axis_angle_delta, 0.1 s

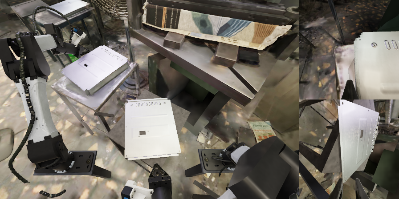R -31 -31 41, 78 8 -62, 61 6 79, 22. L 621 368 56, 63 -49 -60, -62 -78 -1, 0. Camera -84 -2 561, 56 -1 -83, -1 -100 1

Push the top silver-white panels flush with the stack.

right rotation: -0.47 -0.85 0.26 0.1; gripper: 2.2
left position: -0.1 1.2 0.8; rotation: -0.58 0.52 -0.63 2.5; gripper: 0.0
